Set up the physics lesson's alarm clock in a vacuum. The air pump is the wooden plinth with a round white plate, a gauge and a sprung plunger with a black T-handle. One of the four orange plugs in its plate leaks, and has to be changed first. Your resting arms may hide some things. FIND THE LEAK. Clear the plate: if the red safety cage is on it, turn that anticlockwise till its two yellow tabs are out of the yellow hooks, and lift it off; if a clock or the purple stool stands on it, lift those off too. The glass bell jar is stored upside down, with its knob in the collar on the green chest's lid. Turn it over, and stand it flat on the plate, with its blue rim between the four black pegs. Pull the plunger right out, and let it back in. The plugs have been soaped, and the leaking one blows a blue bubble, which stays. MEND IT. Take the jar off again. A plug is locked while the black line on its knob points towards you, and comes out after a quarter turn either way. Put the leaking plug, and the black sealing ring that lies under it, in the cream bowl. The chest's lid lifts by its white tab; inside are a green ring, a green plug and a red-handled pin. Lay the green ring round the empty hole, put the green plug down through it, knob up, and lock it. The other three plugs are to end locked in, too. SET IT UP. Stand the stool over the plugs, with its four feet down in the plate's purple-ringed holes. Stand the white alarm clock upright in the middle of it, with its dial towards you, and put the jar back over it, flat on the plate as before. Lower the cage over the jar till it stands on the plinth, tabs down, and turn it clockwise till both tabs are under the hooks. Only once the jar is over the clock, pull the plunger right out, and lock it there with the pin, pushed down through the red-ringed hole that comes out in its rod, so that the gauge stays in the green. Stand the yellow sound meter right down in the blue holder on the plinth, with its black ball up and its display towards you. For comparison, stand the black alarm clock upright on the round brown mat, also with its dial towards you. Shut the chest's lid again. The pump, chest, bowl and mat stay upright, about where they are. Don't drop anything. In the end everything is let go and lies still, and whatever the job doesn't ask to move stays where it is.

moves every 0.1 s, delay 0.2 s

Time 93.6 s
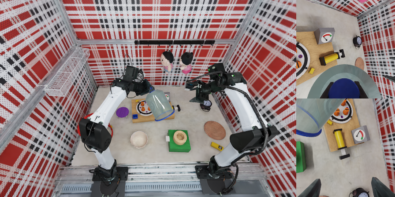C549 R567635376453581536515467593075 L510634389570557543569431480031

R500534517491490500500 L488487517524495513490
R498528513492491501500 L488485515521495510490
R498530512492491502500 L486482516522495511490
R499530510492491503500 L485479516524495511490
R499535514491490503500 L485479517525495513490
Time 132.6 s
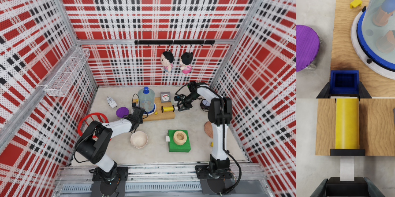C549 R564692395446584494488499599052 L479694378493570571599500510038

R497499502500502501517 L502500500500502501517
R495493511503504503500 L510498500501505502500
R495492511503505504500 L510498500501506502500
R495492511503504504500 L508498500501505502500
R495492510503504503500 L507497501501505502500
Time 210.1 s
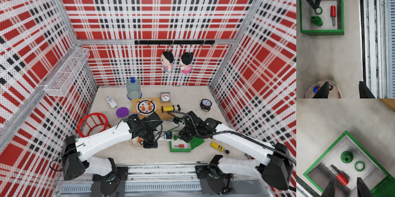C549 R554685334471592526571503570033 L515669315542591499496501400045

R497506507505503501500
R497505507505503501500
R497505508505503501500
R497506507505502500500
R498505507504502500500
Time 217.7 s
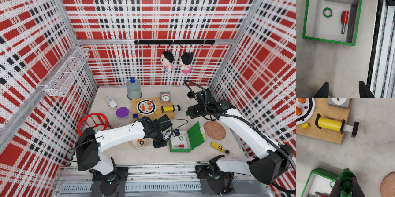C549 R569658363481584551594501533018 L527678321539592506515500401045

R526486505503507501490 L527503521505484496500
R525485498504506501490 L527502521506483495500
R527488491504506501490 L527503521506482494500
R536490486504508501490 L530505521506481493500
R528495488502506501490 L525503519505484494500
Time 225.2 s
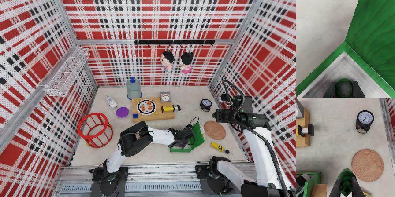C549 R603649351500577564600502498018 L564707340542581540569500428026

L499467498
L503468499
L508469501502501497490
L513469504503501493490
L515469505504501492490
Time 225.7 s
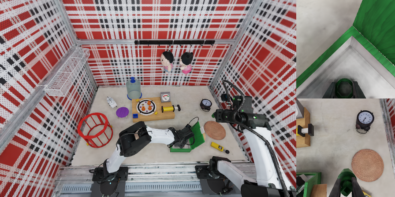C549 R603649351500577564600502498018 L560707338535586538570503429026

L515469505504501492490
L516469505504501492490
L516470506504501492490
L515476506504501492490
L509487504503501495490
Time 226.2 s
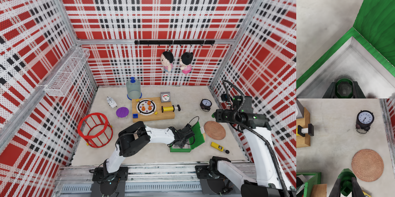C549 R603649351500577564600502498018 L560704338536585538570502429026

L505497502
L502502501
L501502501
L500503500
L499504500
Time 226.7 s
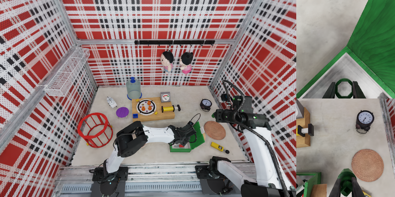C549 R603649351500577564600502498018 L563698339541582540569500428026

L499504500
L498504500
L498505499
L498505499
L498504499
L495494506499501502490
L492484513499502504490
L485474525498504506490
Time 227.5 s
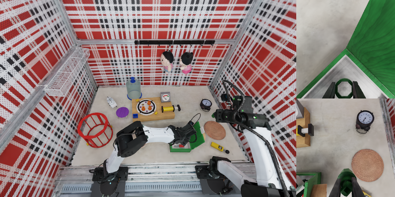C549 R603649351500577564600502498018 L563698340542581541569500428026

L482464535497506506490
L478465537496508505490
L475469534496510505490
L476474527495512506490
L477477523495513505490
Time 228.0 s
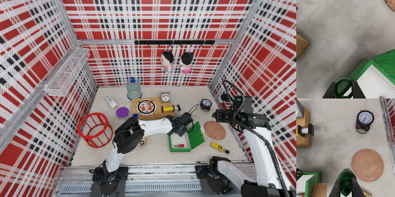C549 R603649351500577564600502498018 L557691353537584539567505426026

L477478523495514504490
L476483523494513504490
L474485523494513503490
L474487523494513502490
L474493520493514502490
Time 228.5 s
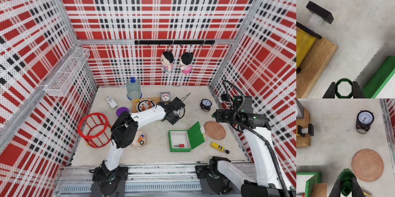C549 R603649351500577564600502498018 L547683367535587534560507420026

L473496519493514502490
L474499520493514501490
L474501519492514500490
L473503518493513499490
L473502518493513498490
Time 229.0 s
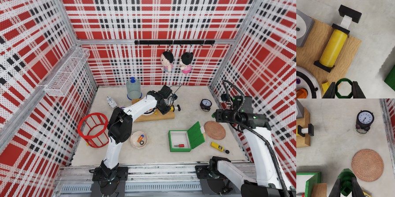C549 R603649351500577564600502498018 L533677382537589528550507414026

L474502516493513497490
L474501517494514496490
L472503516494513495490
L472503514495513495490
L472504514495513494490
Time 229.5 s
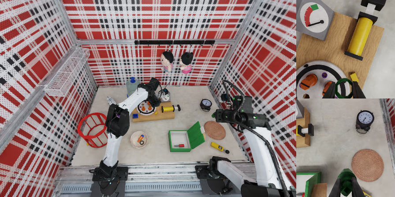C549 R603649351500577564600502498018 L520676392540589523542505410026

L473505514496513493490
L473506513496512492490
L473510512497512491490
L474512511497511491490
L477513510498511491490
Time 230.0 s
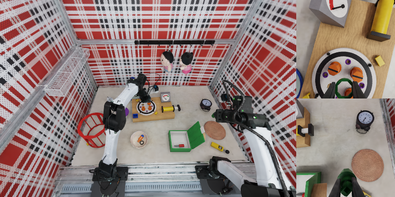C549 R603649351500577564600502498018 L505677402544587520534504406026

L489509504498509491490
L497512500497508492490
L502514498497507492490
L503519498497506493490
L502521498496505493490
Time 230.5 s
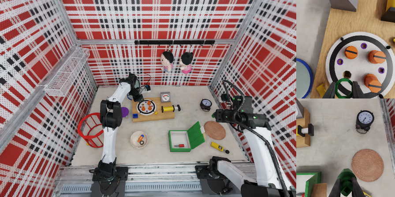C549 R603649351500577564600502498018 L494681408549585518527505404026

L502521497495503494490
L503519498495502494490
L505517496495502494490
L506517495495502494490
L506517495495502494490
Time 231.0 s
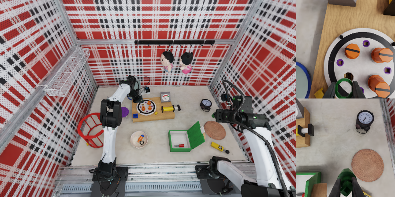C549 R603649351500577564600502498018 L493686408550585517525505403026

L506517495495502494490
L505514495495502494490
L505512495495501495490
L505509495495501495490
L505508494495501495490
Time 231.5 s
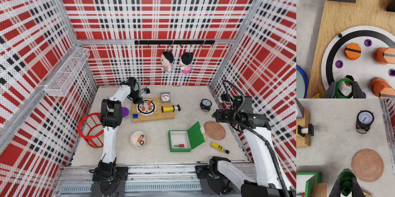C549 R603649351500577564600502498018 L494689408551584517524505403026

L505508494495501495490
L505508493494501495490
L504507494495501495490
L502505495496501496490
L501502496497500498490
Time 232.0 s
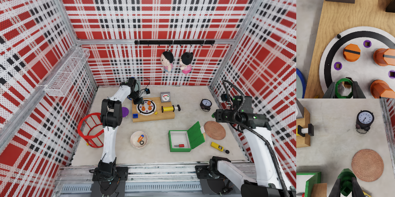C549 R603649351500577564600502498018 L495690408553583516523503403026

L501500498
L501500498
hold
hold
hold
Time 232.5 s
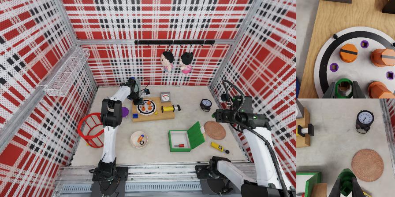C549 R603649351500577564600502498018 L495691407555582513523500403026

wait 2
L500502502
L499505503
L499506503
L500506503
L500504503
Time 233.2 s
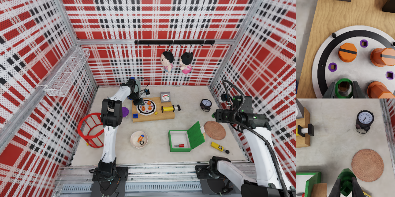C549 R603649351500577564600502498018 L495692407555583512523499403026

L500503503
L500503502
L500503501
L500503501
L499502501
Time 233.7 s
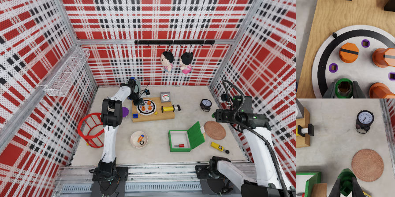C549 R603649351500577564600502498018 L495693407555583512523499403026

hold
hold
hold
hold
hold
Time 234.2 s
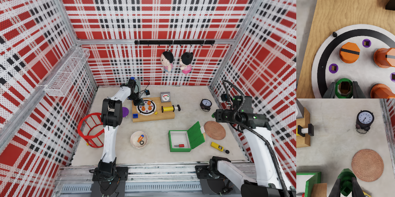C549 R603649351500577564600502498018 L495694407555582513523500403026

L499500499
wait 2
L499498501
L499498501
L499498501
L499498501
L499498501
L499498501
L499498501
L499498501
L499498501
L499498501
L499498501
L499498501
L499498501
L500498500501500500514
L500498500501500500511
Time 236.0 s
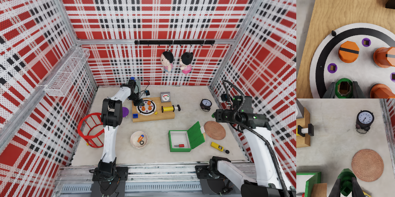C549 R603649351500577564600502498018 L495694407555583512523499403026

L500498500501500500508
hold
hold
hold
L500492499
L500486499
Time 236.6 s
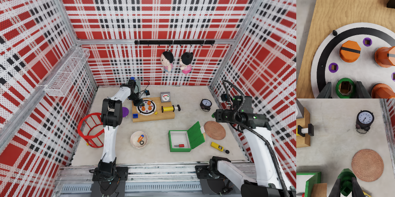C549 R603649351500577564600502498018 L495694407555583513523500403037

L500475498
L501465499
L501468500
L501477499
L500488496
L500493497
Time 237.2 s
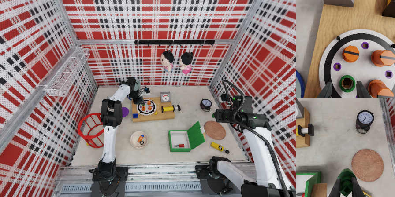C549 R603649351500577564600502498018 L495688408555582514523501403037

L501492499
L501492499
L501493500
L501495500
L501496500
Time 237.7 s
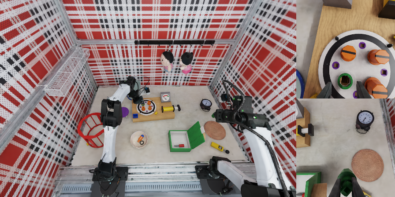C549 R603649351500577564600502498018 L495687407555583513523499403037

L501496501
L501497500
L501498500
hold
hold
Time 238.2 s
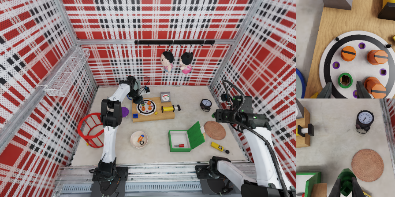C549 R603649351500577564600502498018 L495686407555583513523500403037

hold
hold
R492499510503501506490
R485498520505501512490
R477496531507502519490
R470495536509501523490
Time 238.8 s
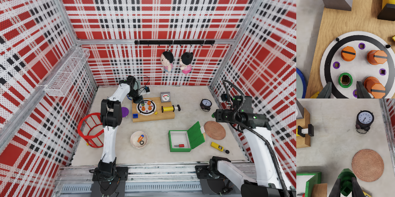C549 R603649352499577564600503497018 L495685407555583513523500403037

R466494537509501526490
R464494536509501528490
R463491534508500529490 L506490499501496499500
R461490533507499530490 L511478499502492497500
R460490530506498530490 L517470497503486494500
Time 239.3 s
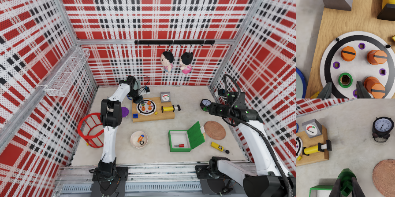C549 R594648364482569570596529496018 L495685407555582513524500403037

R459490528505497530490 L524468496505481492500
R459489524503496530490 L527474495505478489500
R459489522502495530490 L527479498505477487500
R458489519501494530490 L525483502505476484500
R457489516500493529490 L523484503505476483500
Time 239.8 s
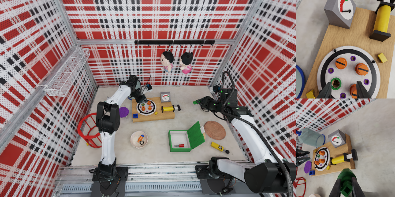C549 R580645376459555573579562498018 L502674402558577527542501409037

R457489512499491529490 L522482502505477481500
R458488510498490528490 L522479501505478479500
R458489506496489528490 L521477499505480477500
R458489503495488527490 L520476498505481476500
R458491499494487526490 L518476496505482475504
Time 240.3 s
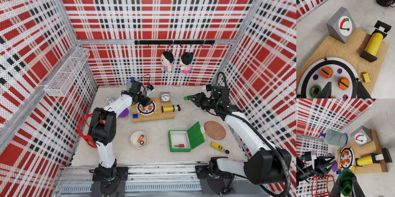C549 R566643381438540567554584500018 L510670396563564543562491422037

R459491497493486525490 L517475495504483474500
R461492493492485524490 L516474493504485473500
R462493491491485524490 L515473492503486472500
R463494487490483522490 L513472490503488471500
R463494484490482521490 L511471489502489471500
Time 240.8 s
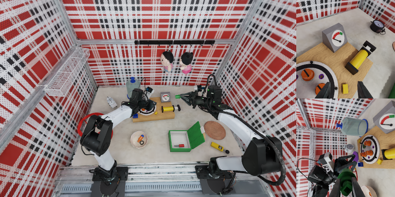C549 R554642382422527556530595496018 L515666389569548554570475433040

R465495481489481519490 L509470487502490470500
R466496478488481518490 L509470486501491470500
R469498476488480516490 L507469484501493470500
R471500475487480515490 L505469484500494469500
R480500480491485510490 L503469482500495469500
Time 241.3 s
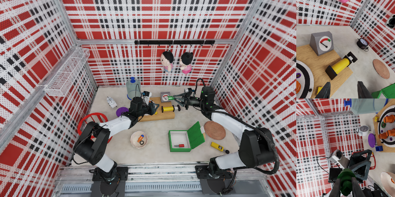C549 R542641377408514537509598485018 L519661380575527560565452441040

R488499486495490506490 L502469481500496469500
R494497490499494504490 L501468480499497469500
R496499493500496502490 L499468481499498470500
R497502494500497501490 L498472488500498476500
R497504494 L498473489500499478500
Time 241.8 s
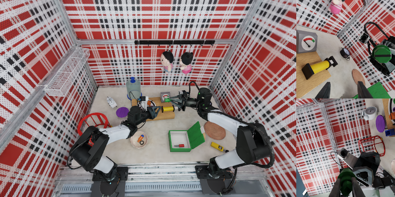C549 R536640373403506524501597477018 L521654370579504562545428447040

R497504495 L498476490500500480500
R498503497 L499480488500500482500
L499483491500500485500
L500484495500500487500
L502485498500500488500
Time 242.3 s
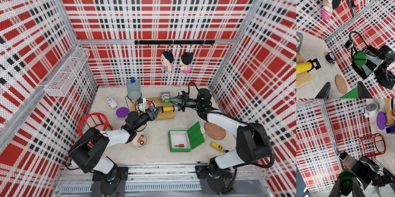C549 R535641372403506522501597476018 L521649365579490561530420448040

L503487499500500489500
L505490500500500490500
L506492501499500491500
L505496503499499493500
L504497504500498495500
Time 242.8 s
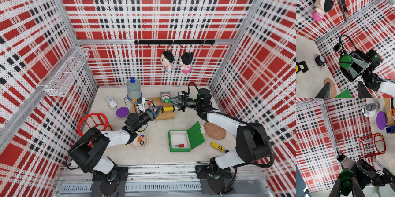C549 R535641372403506521501597476018 L522644363578481559519417448040

L502497505500498496500
L502498505501498497500
L502498505501498498500
L502499505
L502499504
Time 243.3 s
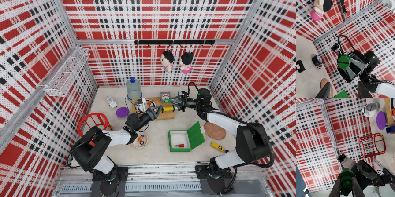C549 R535641372403506521501597476018 L522643363578479559516415449040

L501497502
L500497501
L500498500
hold
hold
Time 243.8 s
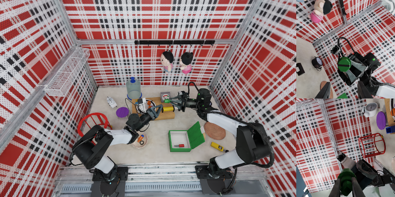C549 R535641372403506521501597476018 L523643364576477561516416449040

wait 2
L506500507501501501500
L511499513503501501500
L510498512503501501500
L509497509503501501500
L508495506504501501500
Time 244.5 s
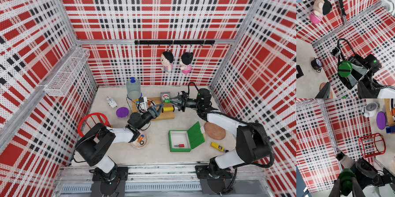C549 R535641372403506521501597476018 L525643367576477561516416449040

L509495506504501501500
L509498505503501502500
L508499503502502502500
L508499502
L509500503
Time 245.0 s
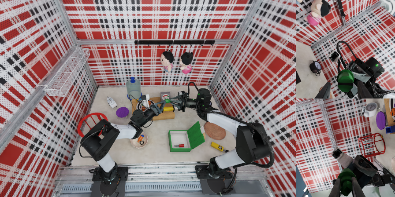C549 R535641372403506521501597476018 L528641371576475560515417447040

L507503501
L507504501500501503500
L506506501500501503500
L505506501500501503500
L503507501499501503500
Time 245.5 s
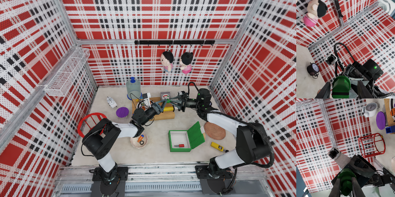C549 R535641372403506521501597476018 L530639372576473559514418445040

L502506500500500503500
L502505500
L502505500
L501505500
L501504500
